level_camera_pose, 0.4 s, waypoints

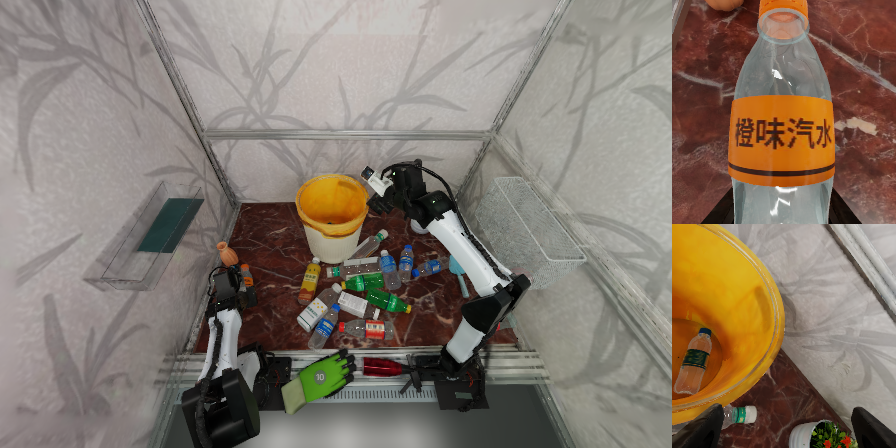R 143 520 575, -28 51 82, 61 -56 56, 83. L -318 819 342, -15 84 52, 96 0 27, 48. Camera 888, 1 77 64, 100 -1 0
R536630394472551582561444556083 L420705335485584552596500527048

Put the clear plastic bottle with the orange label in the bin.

R556641385491571570590476536083 L424677335490585551599504513043
